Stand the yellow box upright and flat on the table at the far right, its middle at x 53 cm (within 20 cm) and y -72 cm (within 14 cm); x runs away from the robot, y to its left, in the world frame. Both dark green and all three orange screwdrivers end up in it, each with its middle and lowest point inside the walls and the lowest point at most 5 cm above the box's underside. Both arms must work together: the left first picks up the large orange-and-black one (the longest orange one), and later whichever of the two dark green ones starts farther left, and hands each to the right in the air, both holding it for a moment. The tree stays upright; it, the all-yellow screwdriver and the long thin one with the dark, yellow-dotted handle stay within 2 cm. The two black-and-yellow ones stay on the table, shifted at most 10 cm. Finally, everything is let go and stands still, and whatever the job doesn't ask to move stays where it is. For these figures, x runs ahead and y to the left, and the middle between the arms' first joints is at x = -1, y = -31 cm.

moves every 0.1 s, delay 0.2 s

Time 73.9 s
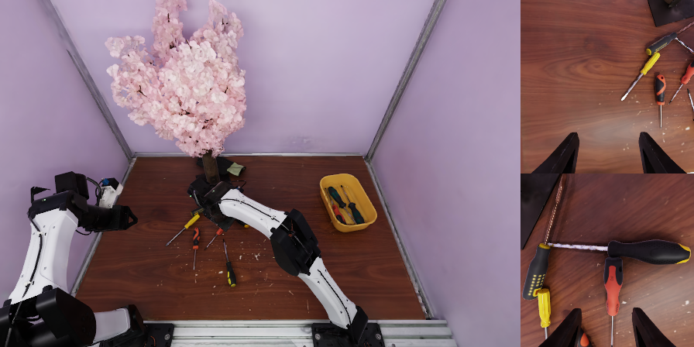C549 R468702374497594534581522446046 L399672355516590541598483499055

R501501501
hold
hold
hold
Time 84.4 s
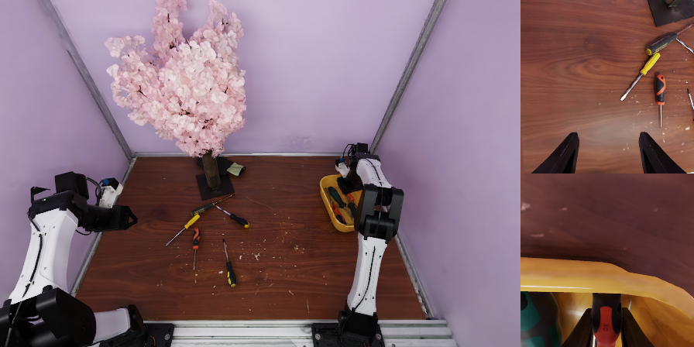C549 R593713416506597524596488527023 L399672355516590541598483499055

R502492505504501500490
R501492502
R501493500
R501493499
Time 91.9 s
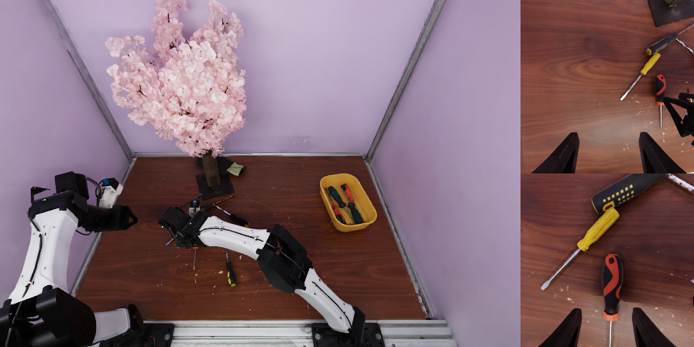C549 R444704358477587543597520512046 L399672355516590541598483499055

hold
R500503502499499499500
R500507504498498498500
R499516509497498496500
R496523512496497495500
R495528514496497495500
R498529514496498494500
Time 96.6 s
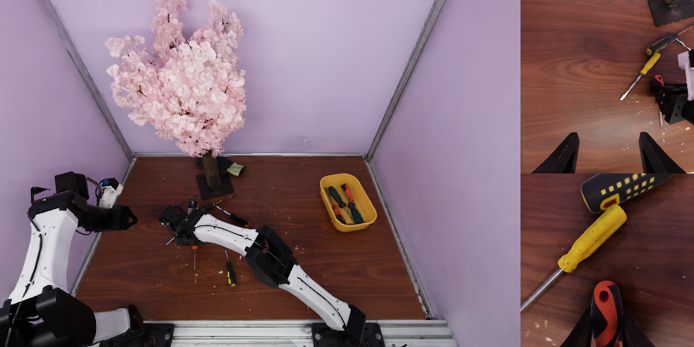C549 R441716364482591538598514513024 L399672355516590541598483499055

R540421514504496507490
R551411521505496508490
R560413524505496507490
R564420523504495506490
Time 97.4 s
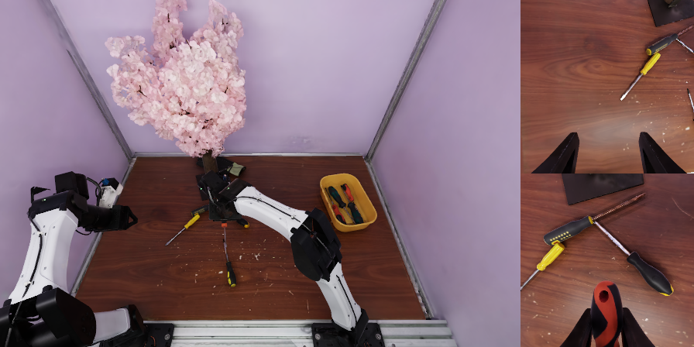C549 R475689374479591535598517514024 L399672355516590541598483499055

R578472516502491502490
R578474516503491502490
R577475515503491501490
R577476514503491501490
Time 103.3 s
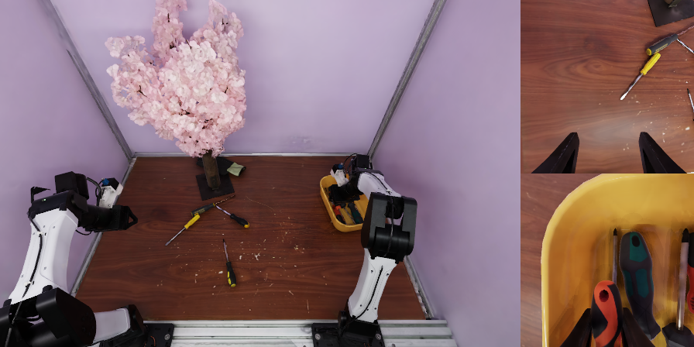C549 R575707401478591535597516519024 L399672355516590541598483499055

hold
hold
hold
R500500500499500500514
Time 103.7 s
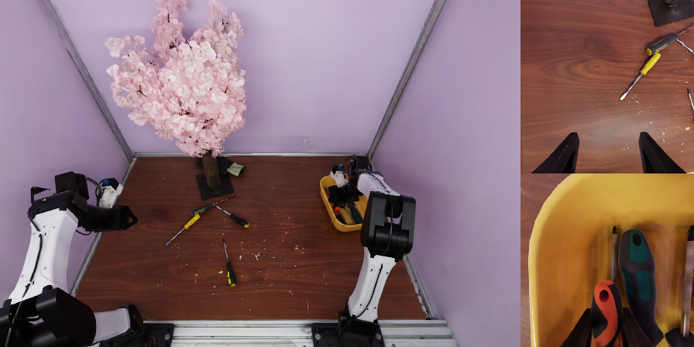C549 R575709401478591534597517519024 L399672355516590541598483499055

R500500500499500500511
R500499500499500500509
hold
R500497500
R500497501
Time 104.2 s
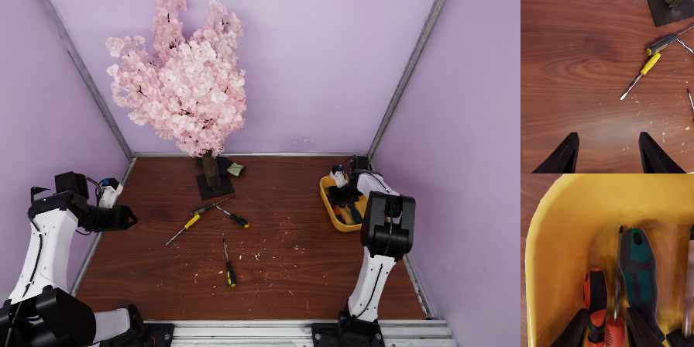C549 R575709401477592533597517519034 L399672355516590541598483499055

R500498501
hold
R500496500501500500500
R500493500
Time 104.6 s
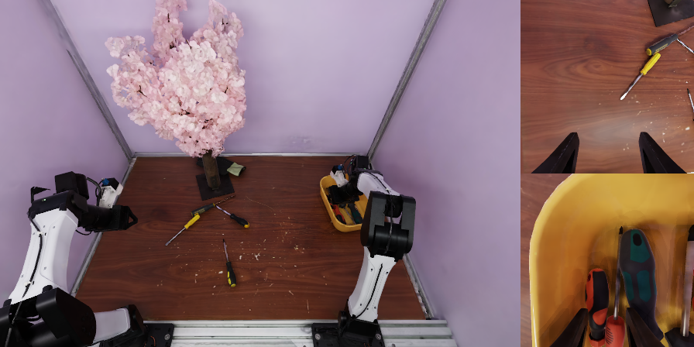C549 R575709401477592533597517519034 L399672355516590541598483499055

R499481499504500500500
R499470498507500500500
R499452492511500499500
R499436486515500499500
R500434480515500499500
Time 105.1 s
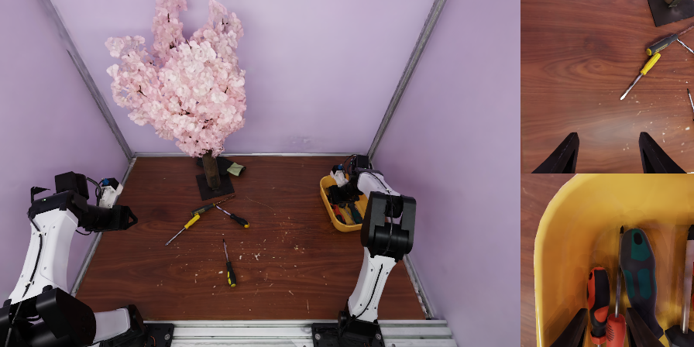C549 R575707401477591534597517519034 L399672355516590541598483499055

R500441477513500499500
R500460480509500499500
R499476482505500500500
R499489487
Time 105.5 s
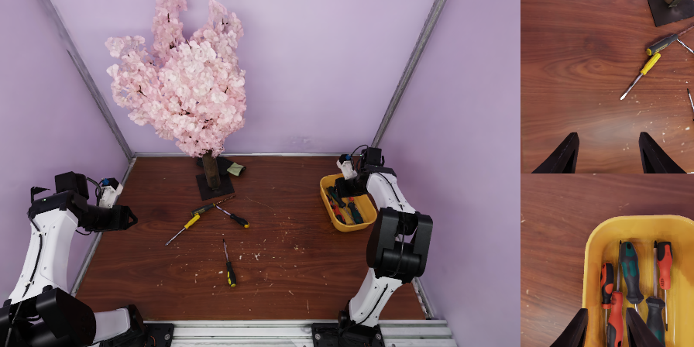C549 R575687397479585548597512521034 L399672355516590541598483499055

R499495491
R499496493
R499496494
R499495494
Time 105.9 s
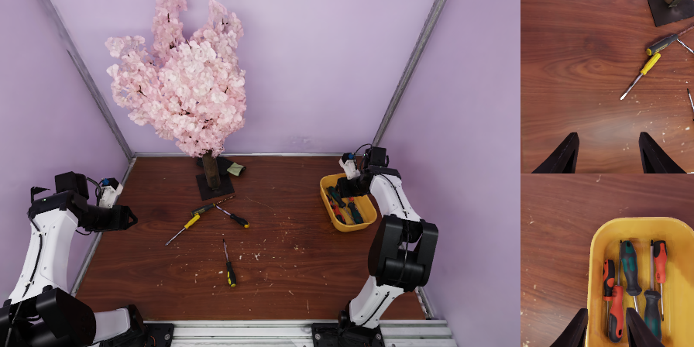C549 R575683395479584550597512522034 L399672355516590541598483499055

R499495494
R499494496
R500495499
R500497500
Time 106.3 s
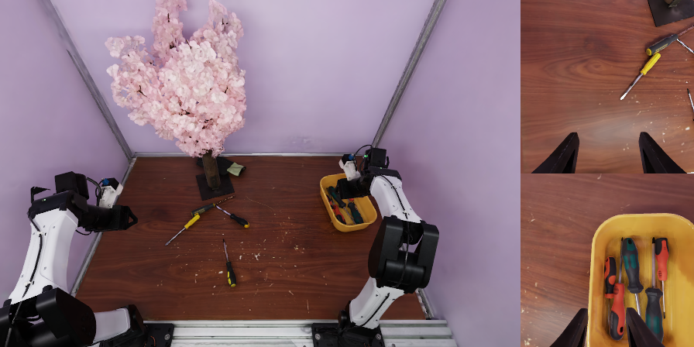C549 R575683394478584549597512522034 L399672355516590541598483499055

hold
hold
hold
R501499502
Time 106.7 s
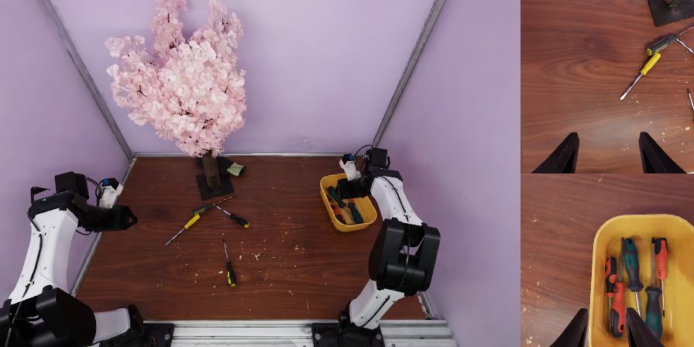C549 R575682393478584550597512522034 L399672355516590541598483499055

hold
hold
hold
hold
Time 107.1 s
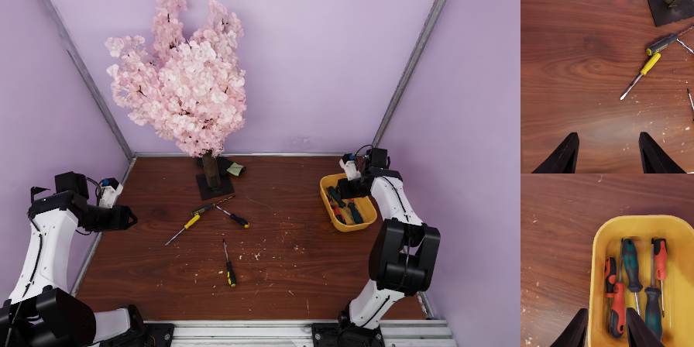C549 R575682393479584551597512522034 L399672355516590541598483499055

hold
hold
hold
hold
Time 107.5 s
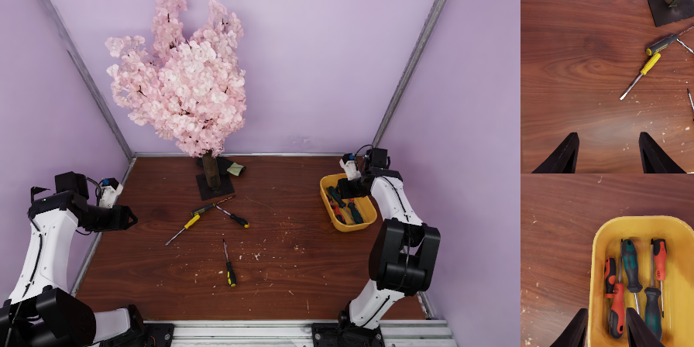C549 R575682393479584551597512522034 L399672355516590541598483499055

hold
hold
hold
hold
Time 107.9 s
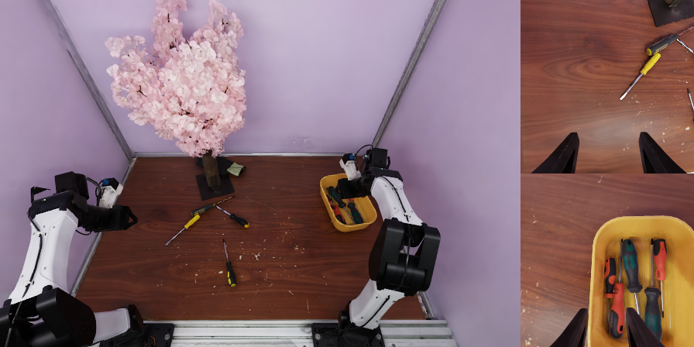C549 R575682393479584551597512522034 L399672355516590541598483499055

hold
hold
hold
hold
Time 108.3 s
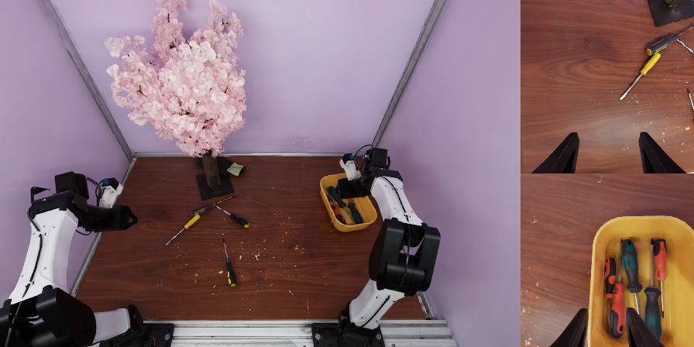C549 R575682393479584551597512522034 L399672355516590541598483499055

done
